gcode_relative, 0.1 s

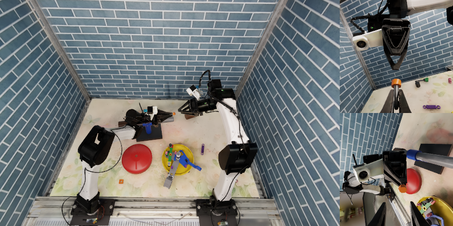R 373 -130 317, 9 88 -47, 35 -47 -81, 33. L 380 -68 274, -1 -97 24, -95 -7 -31, 6. Camera -108 -59 899, 63 -1 -78, 0 -100 2

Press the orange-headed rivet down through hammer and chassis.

T1 G91 G1 X0.0 Y0.0 Z0.0 A0.0 B0.0 C0.0 S32.9
T2 G91 G1 X-0.3 Y0.1 Z-0.1 A0.0 B0.0 C0.0 S0.0
